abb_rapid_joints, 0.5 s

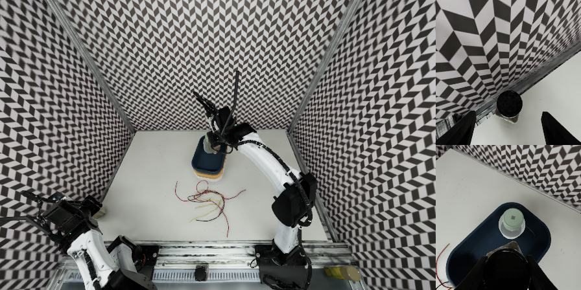R joints 32 107 108 -44 1 -1, 441 -31 272, 61 37 -71, 53 -85 1, 40. L joints 56 37 23 -19 1 0, 154 519 157, 49 67 -55, 81 -59 1, 74. Camera -41 -55 796, 63 1 -77, 0 -100 -1
T_ROB_R: MoveAbsJ [31.6,107.1,107.6,-44.4,0.6,-0.6], vmax, fine, tool0;
T_ROB_R: g_MoveTo 40.2;
T_ROB_L: MoveAbsJ [56.2,37.2,22.8,-18.6,1.3,0.4], vmax, fine, tool0;
T_ROB_L: g_MoveTo 74.1;

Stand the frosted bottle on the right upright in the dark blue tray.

T_ROB_R: MoveAbsJ [31.6,107.1,107.6,-44.5,0.6,-0.5], vmax, fine, tool0;
T_ROB_R: g_MoveTo 0.0;
T_ROB_L: MoveAbsJ [55.8,37.4,22.3,-18.4,0.4,0.1], vmax, fine, tool0;
T_ROB_L: g_MoveTo 75.4;
